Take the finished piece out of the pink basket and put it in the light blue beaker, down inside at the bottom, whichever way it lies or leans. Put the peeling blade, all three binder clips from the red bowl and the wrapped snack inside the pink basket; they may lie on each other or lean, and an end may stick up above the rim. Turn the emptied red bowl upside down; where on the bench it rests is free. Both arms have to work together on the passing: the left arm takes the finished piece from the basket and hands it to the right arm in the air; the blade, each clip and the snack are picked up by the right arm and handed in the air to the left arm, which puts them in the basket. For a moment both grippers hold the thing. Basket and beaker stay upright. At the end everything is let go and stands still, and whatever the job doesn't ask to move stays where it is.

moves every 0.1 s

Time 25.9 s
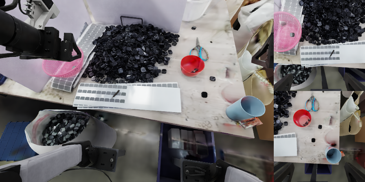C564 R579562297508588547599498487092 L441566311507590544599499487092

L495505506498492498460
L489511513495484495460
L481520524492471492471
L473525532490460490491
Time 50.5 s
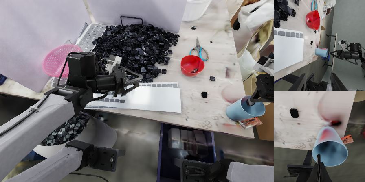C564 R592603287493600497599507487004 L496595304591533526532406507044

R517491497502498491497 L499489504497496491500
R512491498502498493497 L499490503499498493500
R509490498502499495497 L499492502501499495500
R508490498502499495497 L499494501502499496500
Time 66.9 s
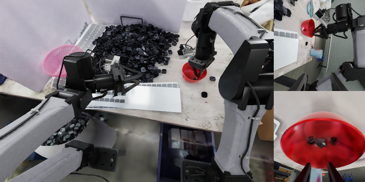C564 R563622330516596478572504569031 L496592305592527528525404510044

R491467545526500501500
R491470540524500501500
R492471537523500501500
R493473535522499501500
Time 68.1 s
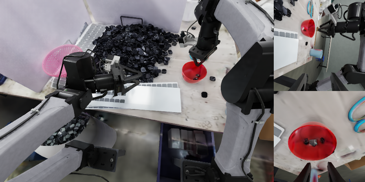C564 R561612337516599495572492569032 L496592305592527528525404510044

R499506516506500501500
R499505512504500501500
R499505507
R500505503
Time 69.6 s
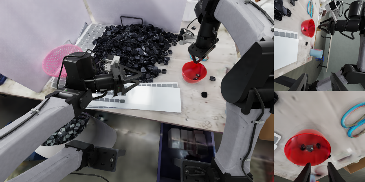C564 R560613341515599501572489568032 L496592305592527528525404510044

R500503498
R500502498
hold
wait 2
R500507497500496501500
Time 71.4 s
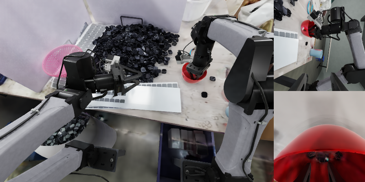C564 R561631328511598483568505573032 L496592305592527528525404510044

R502501502
R502501502
R502501502
R502501502
hold
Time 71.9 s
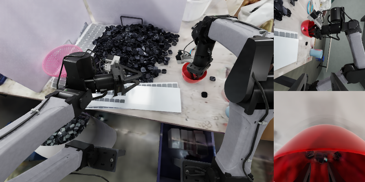C564 R562632329511598483568505573032 L496592305592527528525404510044

hold
hold
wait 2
R501501499
R502502499
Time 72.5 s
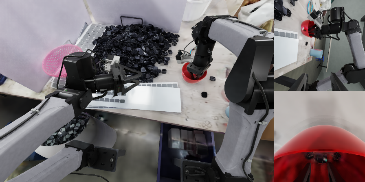C564 R562632329510598483568505573032 L496592305592527528525404510044

R503502498499501500500
R504502498499502500500
R504503499
R503505499498502500500
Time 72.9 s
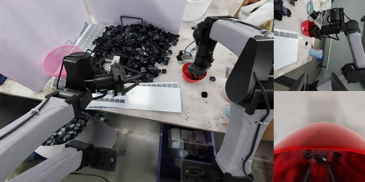C564 R563632329510598483569506572032 L496592305592527528525404510044

R501507499
R500508499
R500506500498501499500
R500505501
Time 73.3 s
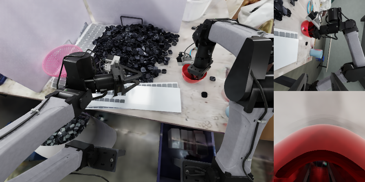C564 R563635328510598481569507572032 L496592305592527528525404510044

R500505501
R500503501
R500500502
R500500502
R500500502
hold
R500500502
R500500502
hold
R501500502
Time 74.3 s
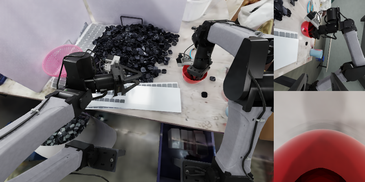C564 R563636328510597480569508572032 L496592305592527528525404510044

R501500502
hold
hold
hold
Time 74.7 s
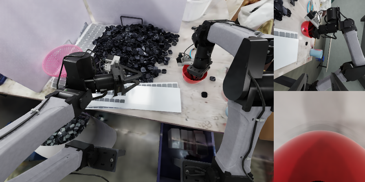C564 R563636328510597480570508571032 L496592305592527528525404510044

hold
hold
R501499499499500500488
R501498499499500500488
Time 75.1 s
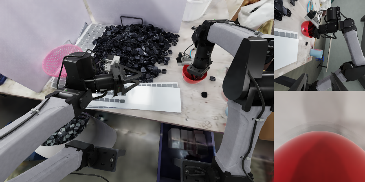C564 R563636329510597480570507571026 L496592305592527528525404510044

R500498498499500500493
R499498498499499501495
R499498498499499501495
R500498498499500500495
R499498498499499500505
R499498498
R500498498
R500498498
R500498498
R500499498
R500499498
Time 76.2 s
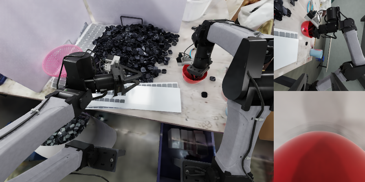C564 R563636329510597480570508571025 L496592305592527528525404510044

hold
hold
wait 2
R500497500 L502500500507504502488
R500494501502500500500 L504500499513507505488
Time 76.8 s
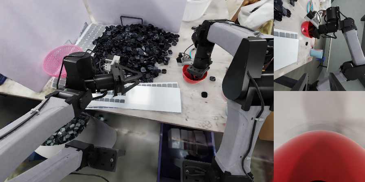C564 R563636328510597479570508571025 L496592305592527528526404507036

R498482505505499500500 L507500499524514508494
R496470509509499500500 L509500499531519511500
R494448514516498500500 L511502497535523512500
R493425520523498500500 L513504493537527511500
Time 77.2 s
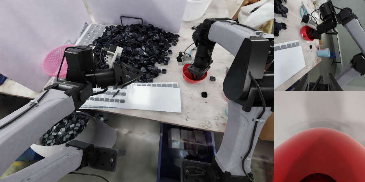C564 R563632329510598482570506572025 L497591307593529524535410473033

R482415512526494510500 L514506489538529510500
R471417502525490520500 L514506488538530508500
R459438486520484532500 L513506487539531506500
R450460475514479541500 L513505487539531504500
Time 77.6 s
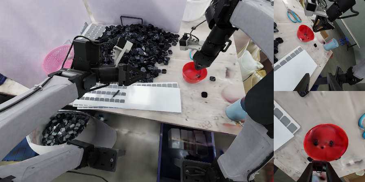C564 R556610327494600503562502578025 L500592308594533513532434432033

R446473472514477546500 L513504487539531502500
R444473476518476549500 L514504486539531501500
R441467478524477550500 L514503486539531498500
R439459482530479551500 L513504485538532497500
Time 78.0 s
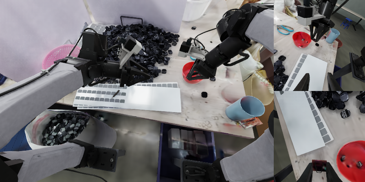C564 R545608316457590500544522587025 L503592308594534503516466407033

R439456482534481552500 L511504485532528495500
R441454482536483552500 L509504485526525495500
R442457486537487549500 L506503484514518495500
R443458489537490546500 L505503486505512496500
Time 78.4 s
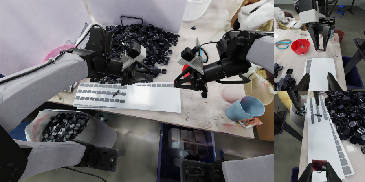C564 R528602304418556506520519596025 L505592308594534494493501400033

R448466499531494534500 L504503487498508497500
R452471507525495524500 L504503488495506497500
R463475514519498516500 L504502489493505498500
R472479514514499511500 L503502489492505498500
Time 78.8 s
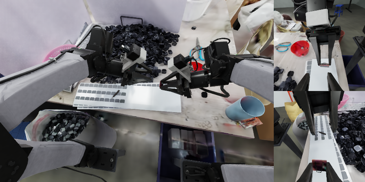C564 R515600303409539509513508599025 L505592307594534492490504401033

R483479510511500509500 L503502491492504498500
R489478507510500508500 L501501494495502499500
R494480502509499507500 L501499496497501499500
R494480499508498507500
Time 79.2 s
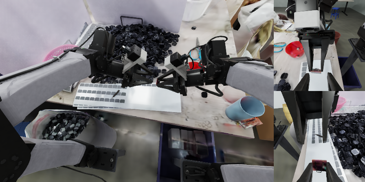C564 R513600305408538512515506599025 L506593305594532487487499401033

R494481498508498507500
R494480498508498507500
R495483498508498506500
R496488500506498504500
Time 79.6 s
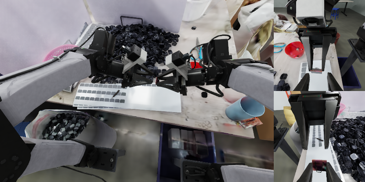C564 R512596305406533512514502599025 L506593305594531487487499401033

R498494501503499502500
hold
hold
hold
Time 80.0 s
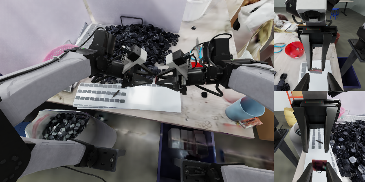C564 R511595305406531512513500599025 L506593305594531487487499401033

hold
hold
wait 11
L501501501
hold
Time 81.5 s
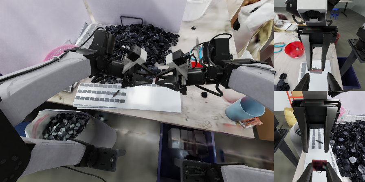C564 R511595305406531512513500599025 L506593305594531487487498401033

L503501501
L505501502
L507501502
L507501504
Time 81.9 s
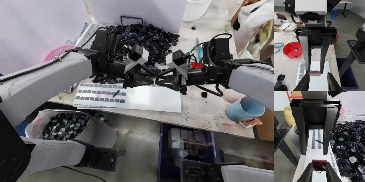C564 R511595305406531512513500599025 L507592304594531486486496401033

L507502505
L506503506
L505504506503499501500
L504505506502498501500
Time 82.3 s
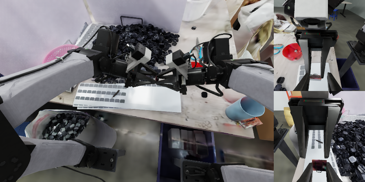C564 R511595305406531513513500599025 L509592305594531485486496401033

L503505506
L502505505
L501506504
L500506504
